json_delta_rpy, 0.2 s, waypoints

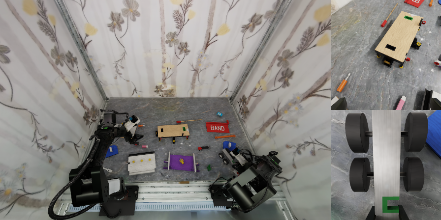R 133 -375 50, 41 25 -88, 54 -84 1, 23. L 304 217 177, 41 -70 -58, -86 -51 0, 94. Camera -127 63 893, 64 -2 -77, -1 -100 1

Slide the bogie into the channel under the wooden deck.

{"right": {"position": {"x": -2.0, "y": 2.0, "z": 13.2}, "rotation": {"roll": 0.8, "pitch": 0.5, "yaw": -0.1}, "grip": 0.10}, "left": {"position": {"x": 0.0, "y": 0.2, "z": 0.2}, "rotation": {"roll": 0.0, "pitch": -0.1, "yaw": 0.0}}}
